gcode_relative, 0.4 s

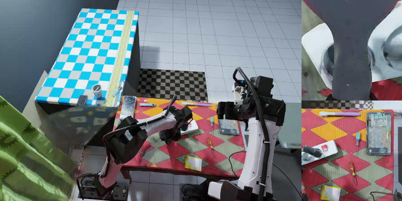R 278 -275 307, 46 0 -89, 0 -100 0, 92. L 253 -52 42, -1 1 -100, 6 -100 -1, 35. Camera -104 24 937, 55 3 -83, 7 -100 1

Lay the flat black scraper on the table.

T2 G91 G1 X5.0 Y34.1 Z23.1 A0.1 B0.0 C0.1 S27.1
